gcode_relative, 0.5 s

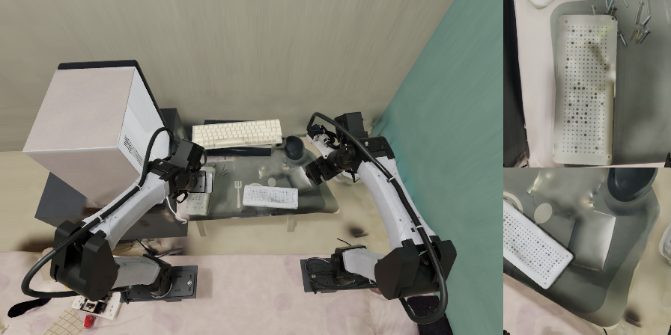R 269 -225 221, 45 19 -87, 51 -86 8, 92. L 279 171 145, 46 -1 -89, -6 -100 -2, 91. Camera -187 -7 902, 56 -1 -83, -5 -100 -2

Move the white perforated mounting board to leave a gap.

T1 G91 G1 X-0.5 Y28.3 Z-32.7 A-1.1 B-0.9 C10.1 S91.8
T2 G91 G1 X-33.3 Y0.3 Z53.0 A-2.2 B-9.5 C0.6 S91.8
